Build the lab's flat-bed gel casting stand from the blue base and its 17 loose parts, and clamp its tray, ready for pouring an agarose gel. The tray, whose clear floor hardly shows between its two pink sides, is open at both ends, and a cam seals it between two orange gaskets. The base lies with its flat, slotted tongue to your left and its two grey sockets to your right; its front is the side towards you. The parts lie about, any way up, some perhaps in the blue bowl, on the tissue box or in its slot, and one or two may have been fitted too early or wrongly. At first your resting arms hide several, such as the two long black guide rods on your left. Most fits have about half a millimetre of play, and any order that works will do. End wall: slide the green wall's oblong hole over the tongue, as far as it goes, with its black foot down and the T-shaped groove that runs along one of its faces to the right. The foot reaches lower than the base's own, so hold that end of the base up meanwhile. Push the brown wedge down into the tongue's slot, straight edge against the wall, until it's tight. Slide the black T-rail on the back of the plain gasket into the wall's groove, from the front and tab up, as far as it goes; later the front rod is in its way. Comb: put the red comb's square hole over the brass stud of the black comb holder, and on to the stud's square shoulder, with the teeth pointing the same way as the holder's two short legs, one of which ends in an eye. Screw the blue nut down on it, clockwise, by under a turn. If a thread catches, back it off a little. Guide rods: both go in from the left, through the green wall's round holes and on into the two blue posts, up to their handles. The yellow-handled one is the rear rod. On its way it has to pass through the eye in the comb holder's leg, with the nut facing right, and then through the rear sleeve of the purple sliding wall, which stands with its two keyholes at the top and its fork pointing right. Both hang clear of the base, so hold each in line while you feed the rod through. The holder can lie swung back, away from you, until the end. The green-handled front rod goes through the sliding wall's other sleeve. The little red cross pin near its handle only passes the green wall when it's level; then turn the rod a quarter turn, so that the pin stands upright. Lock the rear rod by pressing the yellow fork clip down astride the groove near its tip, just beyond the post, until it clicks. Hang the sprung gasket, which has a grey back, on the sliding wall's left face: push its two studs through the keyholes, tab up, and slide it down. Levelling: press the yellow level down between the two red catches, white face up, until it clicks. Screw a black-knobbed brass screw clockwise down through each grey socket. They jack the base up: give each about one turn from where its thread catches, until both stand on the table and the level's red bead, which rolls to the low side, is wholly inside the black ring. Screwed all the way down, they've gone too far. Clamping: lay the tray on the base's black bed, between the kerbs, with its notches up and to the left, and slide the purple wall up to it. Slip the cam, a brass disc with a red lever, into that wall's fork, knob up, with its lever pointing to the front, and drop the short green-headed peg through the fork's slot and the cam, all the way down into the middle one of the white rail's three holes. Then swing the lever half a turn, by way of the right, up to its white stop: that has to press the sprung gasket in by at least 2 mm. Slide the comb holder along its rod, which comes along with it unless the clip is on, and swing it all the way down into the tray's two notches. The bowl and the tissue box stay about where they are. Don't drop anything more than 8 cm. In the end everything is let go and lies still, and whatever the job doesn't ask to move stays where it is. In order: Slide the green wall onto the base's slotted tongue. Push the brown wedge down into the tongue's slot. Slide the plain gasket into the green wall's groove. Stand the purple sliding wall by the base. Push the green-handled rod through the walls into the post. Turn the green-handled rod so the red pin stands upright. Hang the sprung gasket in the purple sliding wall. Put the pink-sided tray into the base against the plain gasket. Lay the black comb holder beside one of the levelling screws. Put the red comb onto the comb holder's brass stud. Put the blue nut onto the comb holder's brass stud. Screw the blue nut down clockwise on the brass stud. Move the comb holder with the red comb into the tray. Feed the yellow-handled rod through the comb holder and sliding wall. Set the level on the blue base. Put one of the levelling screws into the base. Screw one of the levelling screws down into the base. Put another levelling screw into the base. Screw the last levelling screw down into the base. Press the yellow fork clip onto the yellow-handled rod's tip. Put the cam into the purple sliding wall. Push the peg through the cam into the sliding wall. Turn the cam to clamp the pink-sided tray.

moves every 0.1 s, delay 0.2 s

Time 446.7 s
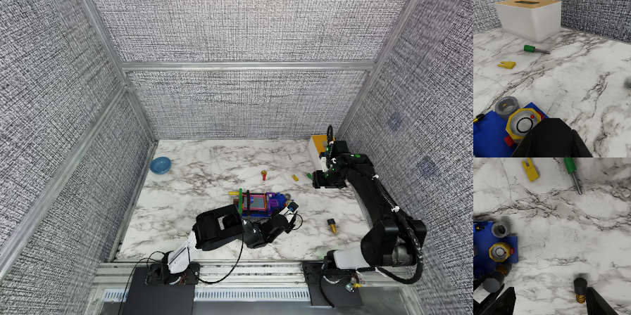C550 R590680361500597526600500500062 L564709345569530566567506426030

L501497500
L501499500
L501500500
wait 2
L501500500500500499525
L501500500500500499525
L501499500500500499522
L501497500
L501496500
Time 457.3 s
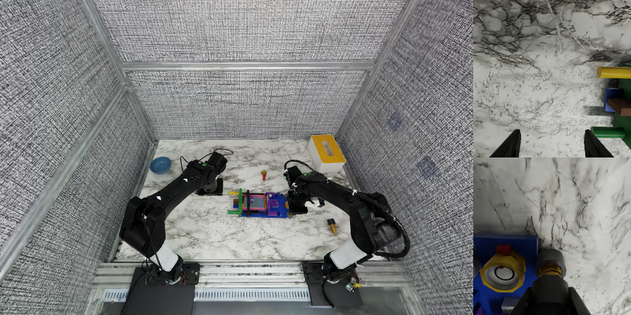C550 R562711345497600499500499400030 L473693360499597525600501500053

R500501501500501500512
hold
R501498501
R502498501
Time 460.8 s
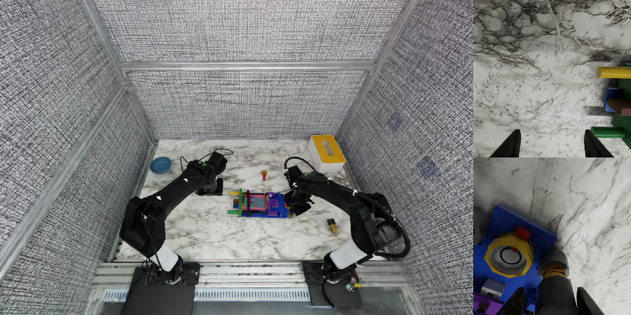C550 R562711346496600500563503423046 L473693360499597525600501500053

R498504499504416498500
R498504499504416498500
R498504499504416499500
R498504498504416499500
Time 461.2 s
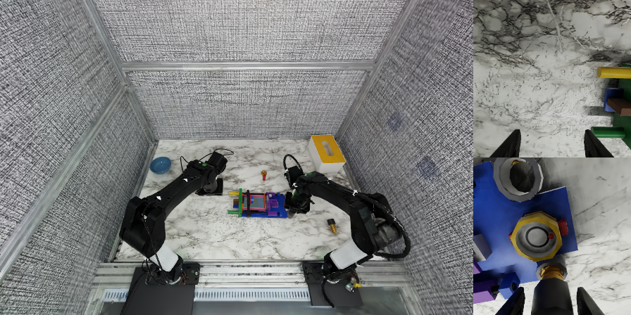C550 R563711346496600500599504490046 L473693360499597525600501500053

R498504498504417499500
R498504497503417499500
R498504498503419499500
R498504498503420499500
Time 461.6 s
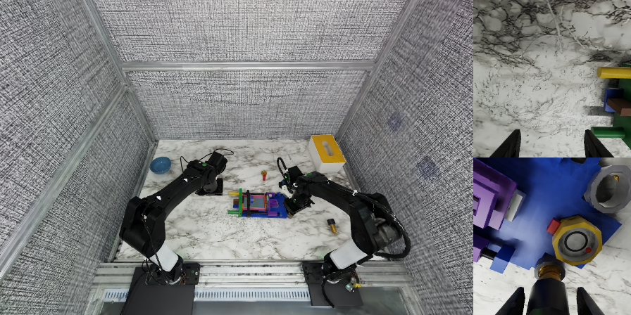C550 R563711346496600500578503562046 L473693360499597525600501500053

R497504498503431499500
R497504498502441500500
R497504498501461500500
R497504498501478501500
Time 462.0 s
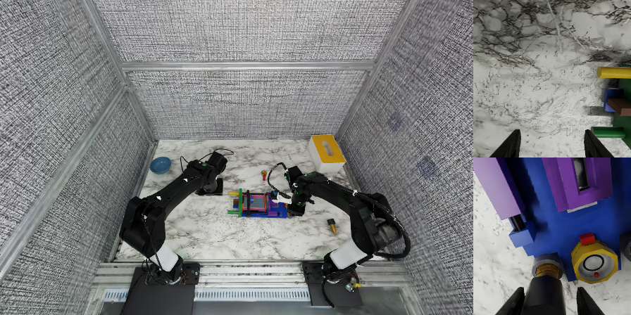C550 R563711346497600501522500597046 L473693360499597525600501500053

R497504498500488501500
R497504498500493501500
R497504497500496501500
R497504497500497501500
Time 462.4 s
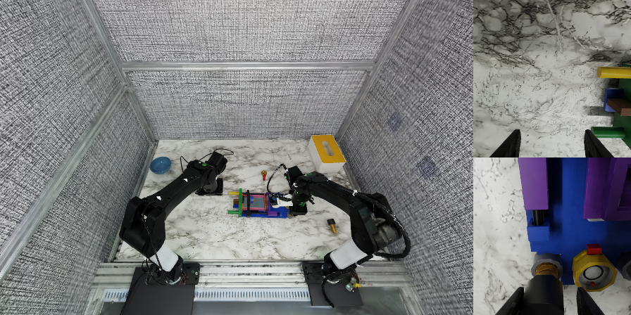C550 R563711346497600501506499600046 L473693360499597525600501500053

R497503497
R497501498
R497500499
R498500499
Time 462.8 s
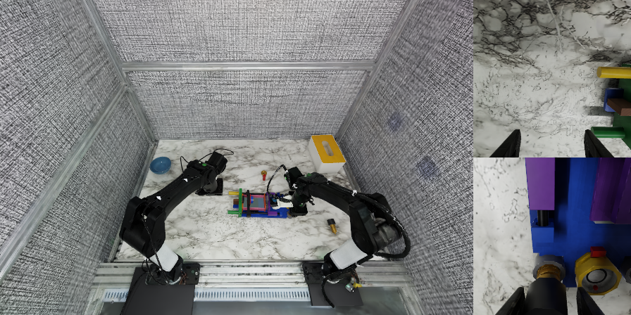C550 R563712346497600501503499600046 L473693360499597525600501500053

hold
hold
hold
hold
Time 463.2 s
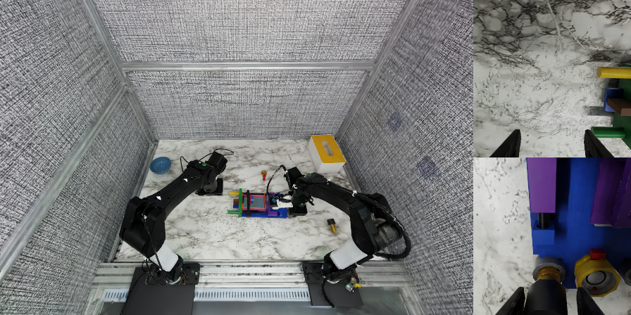C550 R562712346496600501503499600046 L473693360499597525600501500053

hold
hold
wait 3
R500500500500500500460
R500500500500500500460
